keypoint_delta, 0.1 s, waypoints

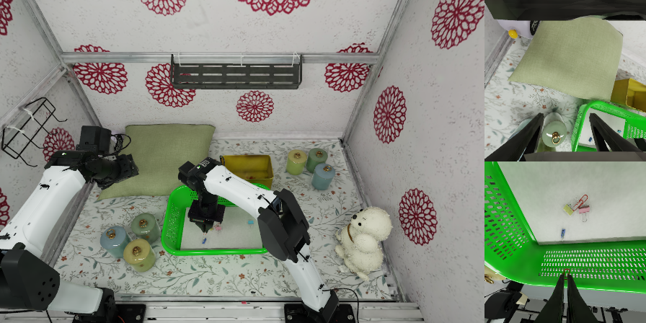R -113 739 370, -13 97 -22, 98 10 -14, 6. L -370 628 505, 2 84 55, 91 -24 33, 70. Camera 861, 0 75 67, 100 -1 0

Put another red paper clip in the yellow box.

R538480567491501543478503541 L500500500497501499505499503
